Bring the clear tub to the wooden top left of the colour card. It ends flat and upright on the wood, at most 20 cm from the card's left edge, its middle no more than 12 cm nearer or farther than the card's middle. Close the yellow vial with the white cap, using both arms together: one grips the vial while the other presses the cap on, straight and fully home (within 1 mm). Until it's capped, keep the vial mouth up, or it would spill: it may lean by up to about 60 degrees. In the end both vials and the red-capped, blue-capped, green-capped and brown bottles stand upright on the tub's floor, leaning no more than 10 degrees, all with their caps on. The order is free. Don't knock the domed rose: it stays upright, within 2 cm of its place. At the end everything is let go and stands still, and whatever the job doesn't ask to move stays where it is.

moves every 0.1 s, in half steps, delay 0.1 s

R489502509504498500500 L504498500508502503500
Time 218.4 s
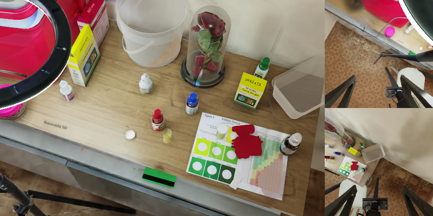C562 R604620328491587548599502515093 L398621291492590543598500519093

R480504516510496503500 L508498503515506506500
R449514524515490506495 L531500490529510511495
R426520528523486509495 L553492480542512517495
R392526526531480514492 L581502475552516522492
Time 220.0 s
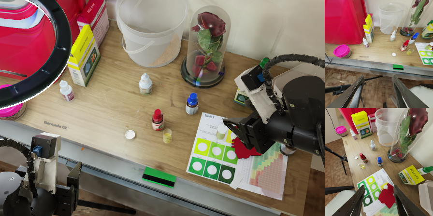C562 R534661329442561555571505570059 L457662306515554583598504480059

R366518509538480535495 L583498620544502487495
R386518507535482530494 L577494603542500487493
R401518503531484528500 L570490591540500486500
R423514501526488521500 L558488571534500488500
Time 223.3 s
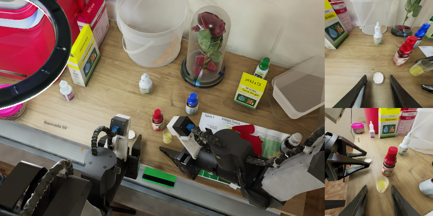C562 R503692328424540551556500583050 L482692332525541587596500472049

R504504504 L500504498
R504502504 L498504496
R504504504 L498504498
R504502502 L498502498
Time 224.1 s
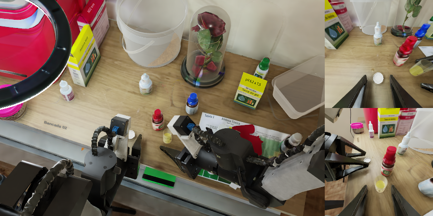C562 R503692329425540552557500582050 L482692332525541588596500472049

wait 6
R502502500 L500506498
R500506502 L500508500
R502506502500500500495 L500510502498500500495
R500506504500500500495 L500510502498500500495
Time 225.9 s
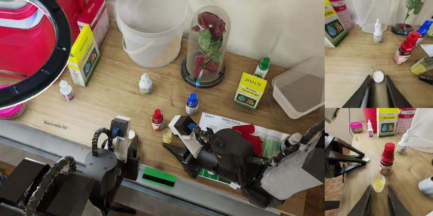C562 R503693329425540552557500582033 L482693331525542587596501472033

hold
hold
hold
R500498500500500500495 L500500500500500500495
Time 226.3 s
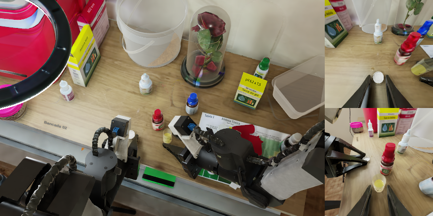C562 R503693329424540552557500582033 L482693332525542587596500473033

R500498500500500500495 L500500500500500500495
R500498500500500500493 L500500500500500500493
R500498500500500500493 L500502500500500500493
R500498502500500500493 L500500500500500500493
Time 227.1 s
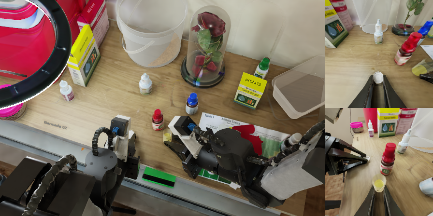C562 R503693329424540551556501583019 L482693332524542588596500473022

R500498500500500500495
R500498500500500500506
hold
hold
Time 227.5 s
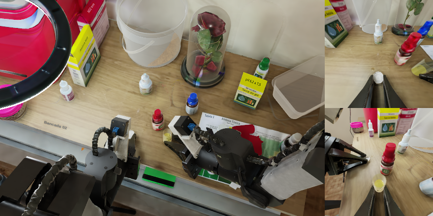C562 R503693329424540551556501583019 L482693332525542587596500473022

hold
hold
hold
R502494498498500496500 L499502492492500501500
R506488497495500493500 L498500486486500500500
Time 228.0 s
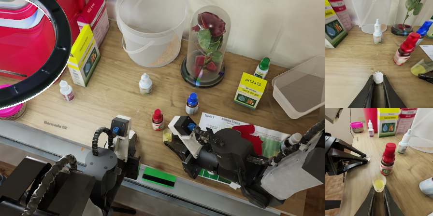C562 R503693329424540551556501583019 L482693332525542587596500472022

R507460495495500493500 L501492472471498491500
R502432496 L505484460458496481500
R501402492503498508500 L515468443438488459500
R501390488508496515500 L524460430422482441500
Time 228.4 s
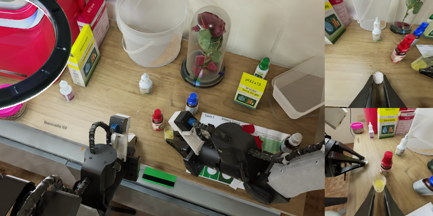C562 R504686329425542551556500583019 L483690328527550582596492473022

R520392468515490526500 L541446426407480431500
R538400446518486532500 L553440420398478428500
R565402425522482539500 L566436419389480431500
R572386418527480547500 L574430416387480433500
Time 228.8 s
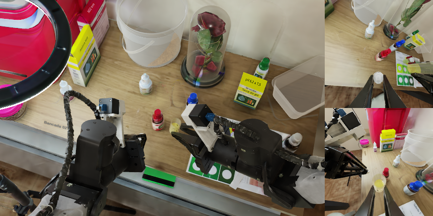C562 R508670324419531550553501585019 L490676323542564565588454489022

R576370416530480554500 L582422417384482438500
R576366416532482556500 L590412418382484440500
R571382422528484552500 L589408422380486444500
R566398429525486545500 L584410421377486446500
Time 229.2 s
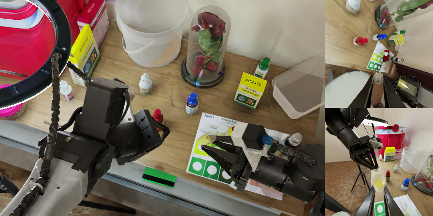C562 R521655311411507545545501589019 L503660319561571536568430522022

R555420442520488537500 L578406416377488448500
R546436453514490532500 L574394416377488448500
R534460466508492521500 L573388422377492450500
R525478477504494515500 L571382428379494452500
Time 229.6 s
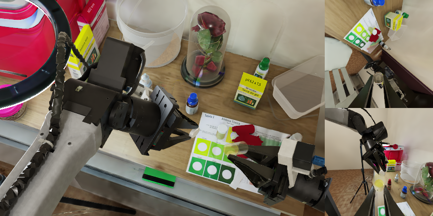C562 R530643303409487540541498591019 L516645313578562504547437562022

R514488485501496510500 L570390434382498456500
R507496491499498506500 L567396439386504461500
R505500493 L562410449399508468500
R505502494 L557420458408510473500
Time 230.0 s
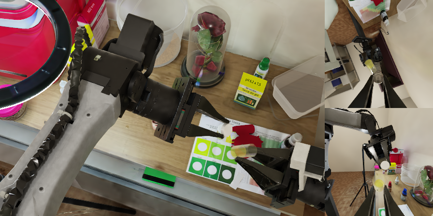C562 R531641302410483539540498592019 L527631308589540479536465587022

R496502500494498501500 L546436465426510481500
R487502507492498497500 L537444472439510485500
R484482516492498497500 L527458479457508489500
R483460524494498497500 L516468482469506492500
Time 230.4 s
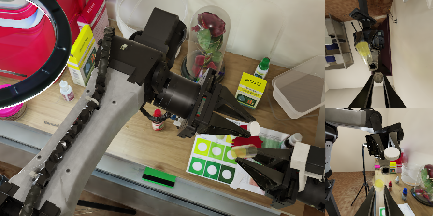C562 R531641302409484539540499592019 L535625305591523466537490592022

R491446523500498502500 L508476485478504496500
R498452518502500504500 L505480489484504496500
R497484510 L503484490488504497500
R495490507 L503488490490502499500
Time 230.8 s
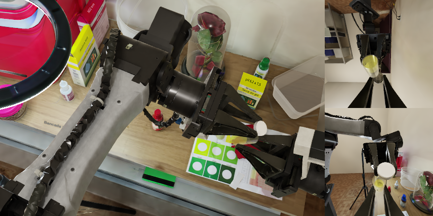C562 R530634304410481539539499592019 L536623304591518463538495592022

R495490506 L501490490490502499500
R497488506 L501490488490502499500
R497490506 L499490488492502499500
R497490506 L499492490492502499500
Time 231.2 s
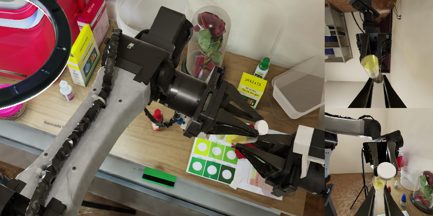C562 R530634305410482539539499592019 L537622304591517462539497592022

R498492504 L499494494
R498496502 L498494496
L498496498
hold
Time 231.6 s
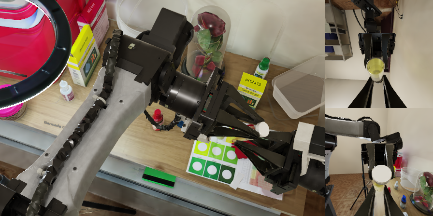C562 R530632305410481539539500592019 L537622303591516461539500592022

hold
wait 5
R502496500
R502494500
R504492500
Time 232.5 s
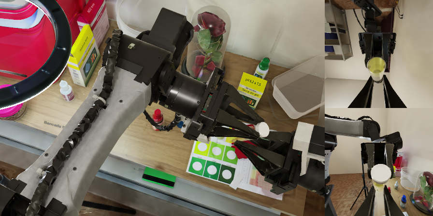C562 R530632305410481539539500592019 L537621303591516461539500592022

R506490501
R506494501
R506496501
R504498500
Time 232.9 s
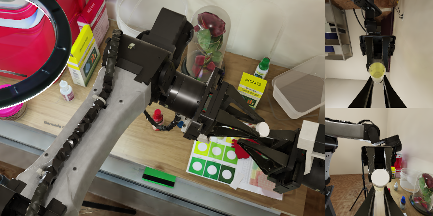C562 R531630305410480539539499592019 L537621303591516461539500592022

R504496500
R504496498
R506496499
R506496499
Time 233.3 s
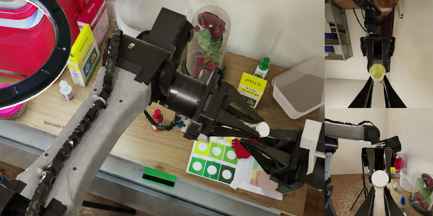C562 R531629305410481539539500592019 L537621303591515461539500592022

R506494499
R504494498
R504494498
R506472497505500507500 L497516508501498506500
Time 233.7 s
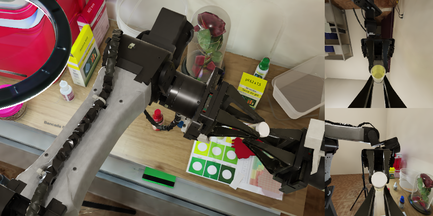C562 R532628305410481539540500592019 L537621303591515461539500592022

R509446495515500514500 L496530514499494512500
R511424493522500523500 L494544519498492518500
R515402492527502529500 L493562525495490526500
R515404492527502529500 L493562523495490526500
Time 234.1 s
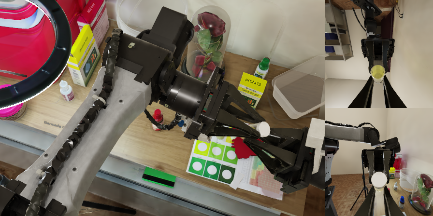C562 R533628305410481539540500592019 L537621303591515461540499592022

R515406492527502529500 L494560521495490524500
R515408490527500527500 L494560521495492524500
R513410489525500527500 L494560519495492524500
R511430491520500520500 L496548514496494518500
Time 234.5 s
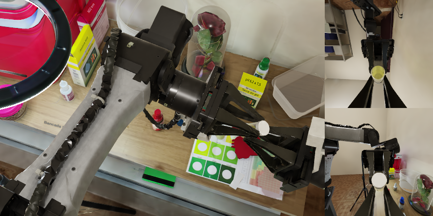C562 R533627305410480539540500592019 L537621303591516462539499592022

R509452493515500514500 L499538508496496514500
R507470493509500509500 L500526504497498508500
R503486494506500503500 L502516500498500504500
R502498496502500500500 L502510496498502502500
R500510496498498496500 L505504494500502500500
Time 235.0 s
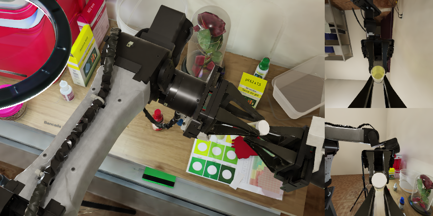C562 R533627305410480539540500592019 L537621303591516462539499592022

R500510496 L505504494
R500508498 L502504498
R500508498 L502506498
R500508498 L502506498
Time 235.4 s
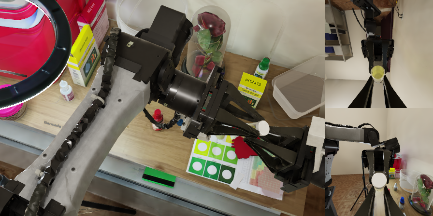C562 R533627305410481539539500592019 L537621303591516462539499592022

R500508498 L502506498
R500508498 L502506498
R500508498 L502506498
R500508498 L502504498
R500508500 L500504498
R500506500
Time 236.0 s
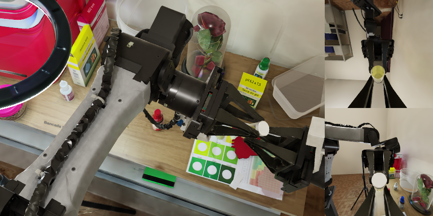C562 R533627305410481539539500592019 L537621303591516462539499592022

R500506500
R500506500
R500504500
R500504500
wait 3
R500502500500502500490 L502500500500500500517
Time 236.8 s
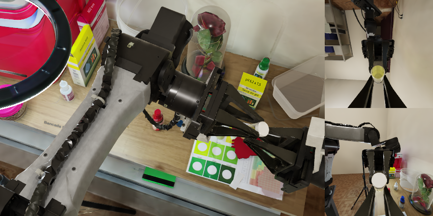C562 R533628305409482538539500592019 L537621303591516461539499592022

L502500500500500500517
L502498500500500500511
R502506502 L500496502
R502506502 L500494502
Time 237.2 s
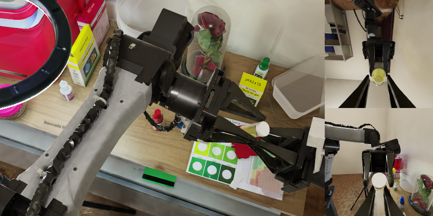C562 R533627305410481538539500592019 L537622302591516461539500592038

R502506502 L500496502
R504510498500500500490 L487492509502496498500
R509514495504498502490 L476488513502492498500
R506540499500498496490 L458486517510488501506
R504558502499498490490 L439484521518482502506
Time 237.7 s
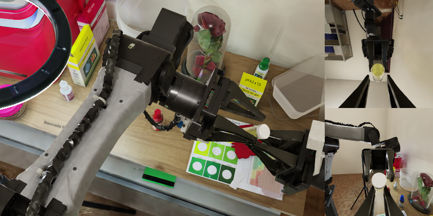C562 R533630304410482539539500592019 L536622303591516462538500592039

R494588515493500475490 L428484510545482509505
R485610522490500467490 L426488494565484515500
R478630530487500458490 L426500479592492525500
R478648534483500454490 L422518475607496534500
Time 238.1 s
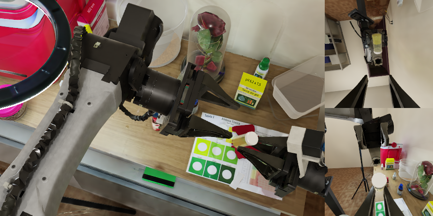C562 R532646307409497541541500591019 L527622306593527475530484594045

R480644534483500454490 L419540485614504541500
R480634536485500456490 L416554494616510545500
R476606537490500465490 L418568509617518550500
R477592540491502471490 L420580517614524555500
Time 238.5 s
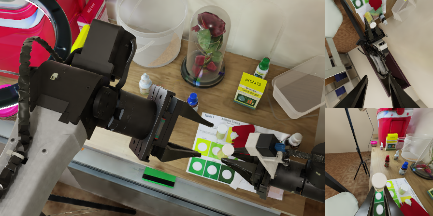C562 R530671311412526539541500591019 L515627300585552493539447575045

R482578532496502481490 L419578519612532561500
R485568524499500490490 L417572521609538565500
R490556515500500496490 L409560520605540570500
R490538513 L401552517600540574500
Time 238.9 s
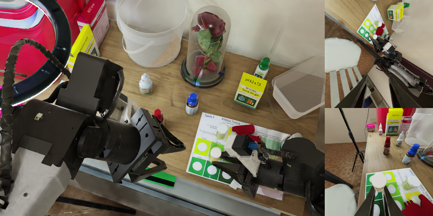C562 R529688314417540538542500591019 L504641299568573510565434539045

R491518511506500505490 L391540520596540577500
R491510509504498504490 L385532521589538581500
R491500509 L386524525580534578500
R493500507 L390520530570528572500
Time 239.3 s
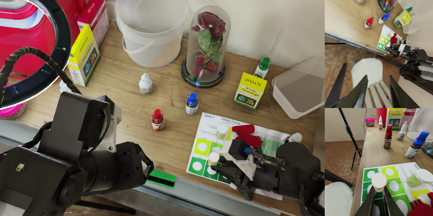C562 R529693315417541538542500591019 L489649297544584531589454500045

R493500505 L400516531557522565500
R496500504 L412510532550520558500
R496500504 L428504530539516547500
R496500504 L439500525534512540500
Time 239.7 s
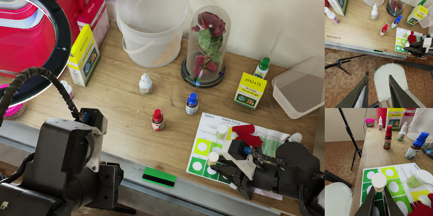C562 R528693315417541538542500591019 L476655297524586546597483482045

R496500504 L455496521527506527500
L470492517520504518500
L480486518517500512500
L486484519515500508500
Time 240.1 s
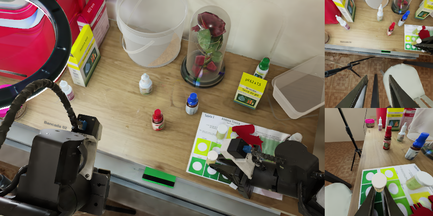C562 R528693316417540538542500591019 L471657298516585551597495477045

L488484517513500506500
L488486515512500503500
L490484515512500503500
L490486513510498503500
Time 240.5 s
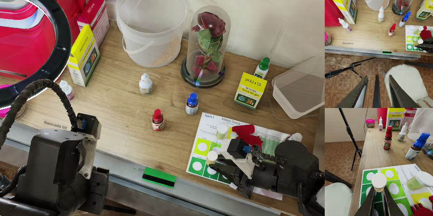C562 R528693315417540538541500591019 L470657299515584553597498476045

L495492507506500503500
L497496506
hold
hold
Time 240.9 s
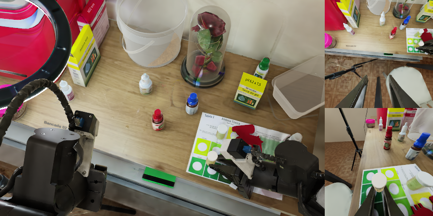C562 R528693315416540538541500591019 L469655300514582555597500476045

hold
hold
R500500500500500500514
R500500500500500500512
R500500500500500500509
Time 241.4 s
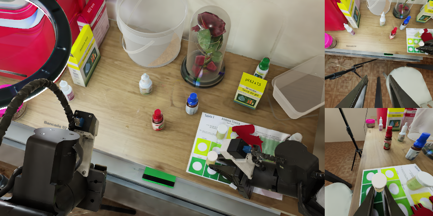C562 R528693315416540538541500591026 L469655300514582556597500476045

hold
hold
hold
R511500493494500495500 L507502509496498500500
R520498484491500493500 L514504518494496499500
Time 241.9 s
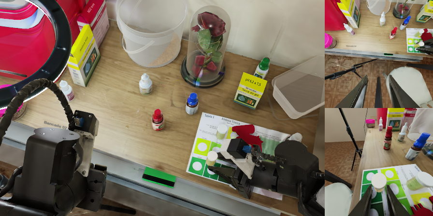C562 R528693315416540538541500591030 L469656300514582555597500476045

R538478480483508494500 L534510540486494500500
R553460476474514495500 L550514558480492502500
R568450488461534504500 L571522581473490503500
R577454497447552510500 L580532592467488504500
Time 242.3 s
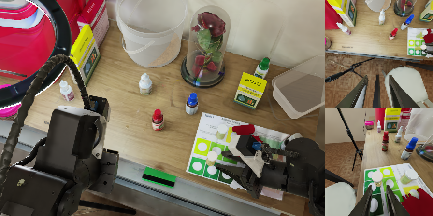C562 R532685315417540540545503589030 L474658308512587548598499478045

R582478507432566510500 L584534592467488504500
R585494518426576510500 L585534588469488505500
R581506533425582504506 L572532573473490505500
R575502549429586502506 L561534563477490507500
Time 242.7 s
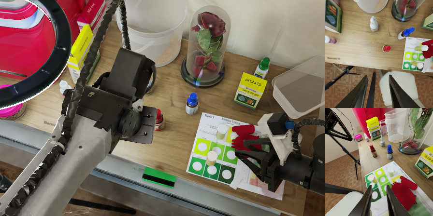C562 R541674317426542552565527571032 L489664327509593535598498481045

R573496563436588497506 L543534545481492508500
R581498566439590491500 L532536534483494508500
R593502563443590487500 L520528516485496506500
R602510558444590483500 L515522508489496505500
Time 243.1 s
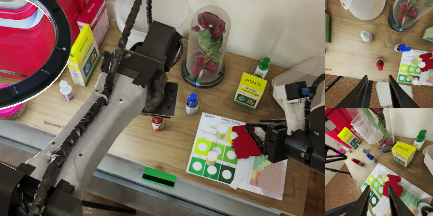C562 R548668329448556564585543531038 L497668338507595530599498485045

R620520542444588481505 L509514495491498505500
R630522529445588484505 L505510489493498505500
R639524514447588486505 L504510486493500505500
R643526502449588490500 L504510486493500505500
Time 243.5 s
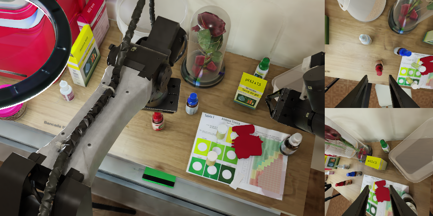C562 R562666340478573564590541484043 L498669340506596529599498486045

R635530495451588492500 L506510487494500503500
R628530492450586494500 L506510487494500503500
R607530494456578495500 L503510488494500503500
R595528495460572493500 L501506492
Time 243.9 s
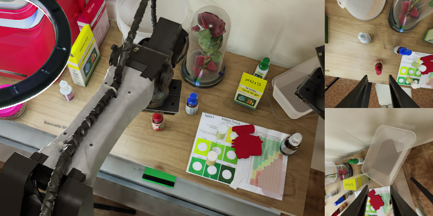C562 R580669346502586550574532441045 L498670339505596527599499486045

R576524491467558492505 L498502496
R561518491473548493505
R546510489481534492500
R535506490485524492500
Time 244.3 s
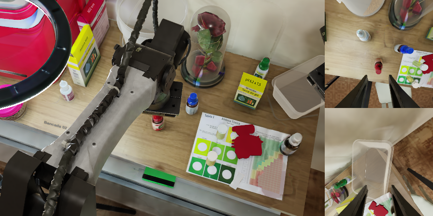C562 R589673349513593535555523420050 L498671338504597525599500486045

R526502485489516491500
R522500484491510491500
R520498480493508491500
R518496482493506491500
